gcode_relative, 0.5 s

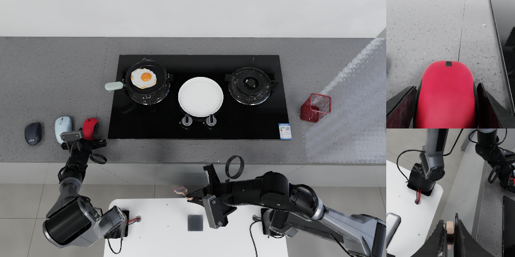R 56 10 235, 0 84 -55, 90 24 36, 5. L 327 403 28, 89 6 -45, 6 -100 -1, 55. Camera -3 4 893, 36 0 -93, -1 -100 -1

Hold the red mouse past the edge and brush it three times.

T1 G91 G1 X0.0 Y0.0 Z0.0 A0.0 B0.0 C0.0 S0.0
T2 G91 G1 X-24.0 Y-2.1 Z12.3 A1.4 B-2.1 C2.2 S80.1
